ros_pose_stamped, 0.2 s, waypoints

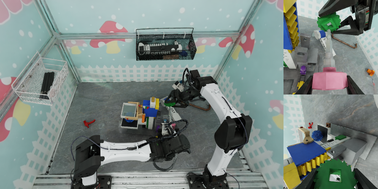R 357 -120 229, 4 70 -72, 3 -72 -70, 62. L 220 -106 207, 86 -28 -42, -15 -94 31, 57. Camera -121 48 892, 63 -1 -77, -1 -100 0
right_pose: {position: {x: 0.3567, y: -0.1198, z: 0.2287}, orientation: {x: -0.926, y: -0.007, z: -0.024, w: 0.376}}
right_gripper: {position: 0.0620}
left_pose: {position: {x: 0.2196, y: -0.1062, z: 0.2073}, orientation: {x: 0.844, y: 0.017, z: 0.507, w: 0.175}}
left_gripper: {position: 0.0573}

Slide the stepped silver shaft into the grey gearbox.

right_pose: {position: {x: 0.3568, y: -0.1196, z: 0.2266}, orientation: {x: -0.927, y: -0.009, z: -0.022, w: 0.375}}
right_gripper: {position: 0.0205}
left_gripper: {position: 0.0170}
